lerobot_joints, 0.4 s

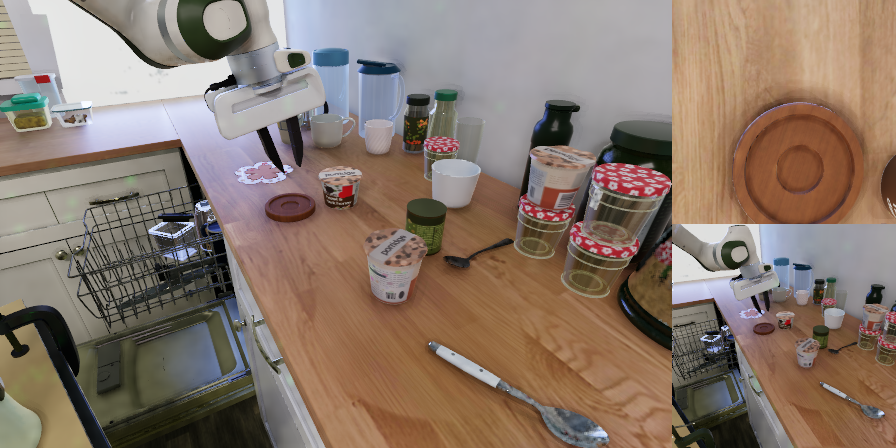R joints -1 -3 3 -128 -9 136 -17, 564 -7 115, 17 -10 -98, 92 -33 19, 31. Camera 129 -542 384, 62 59 -51, 68 -73 -2
{"j1.pos": -1.4, "j2.pos": -3.5, "j3.pos": 3.0, "j4.pos": -127.8, "j5.pos": -9.4, "j6.pos": 136.0, "j7.pos": -16.6, "grip.pos": 37}

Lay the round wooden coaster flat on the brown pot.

{"j1.pos": -0.1, "j2.pos": -3.1, "j3.pos": 3.9, "j4.pos": -134.1, "j5.pos": -7.3, "j6.pos": 141.5, "j7.pos": -15.5, "grip.pos": 70}
